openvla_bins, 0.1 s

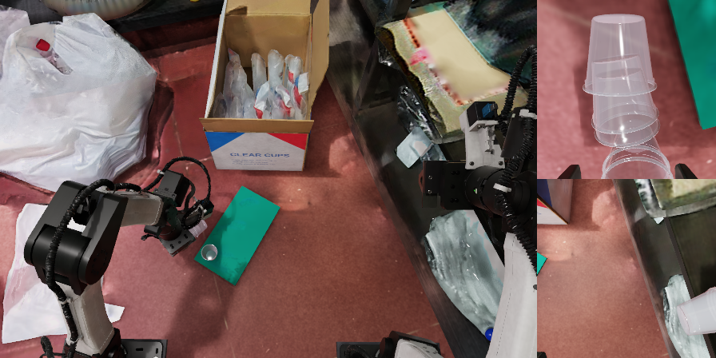R 292 0 639, 1 -12 99, 100 -1 -1, 94. L -229 150 1025, 0 39 92, 62 72 -31, 54. Camera 1055, 0 -39 -92

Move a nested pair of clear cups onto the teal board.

128 128 128 128 128 128 255 128 129 128 128 128 128 144
